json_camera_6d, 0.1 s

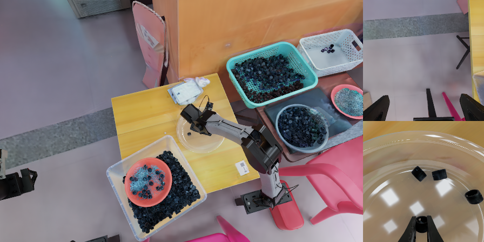R 106 27 1049, 13 4 99, 94 31 -14, 15. L -515 183 675, -12 -5 99, 97 -23 10, 92. Camera 966, 0 -39 -92
{"right": {"position": [0.106, 0.027, 1.049], "rotation": [0.309, -0.951, -0.002, 0.942, 0.307, -0.137], "gripper": 0.015}, "left": {"position": [-0.515, 0.183, 0.675], "rotation": [-0.224, -0.971, -0.080, 0.968, -0.231, 0.102], "gripper": 0.092}}

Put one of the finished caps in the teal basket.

{"right": {"position": [0.108, 0.012, 1.020], "rotation": [0.294, -0.956, -0.023, 0.947, 0.294, -0.127], "gripper": 0.000}, "left": {"position": [-0.515, 0.183, 0.675], "rotation": [-0.224, -0.971, -0.080, 0.968, -0.231, 0.102], "gripper": 0.092}}
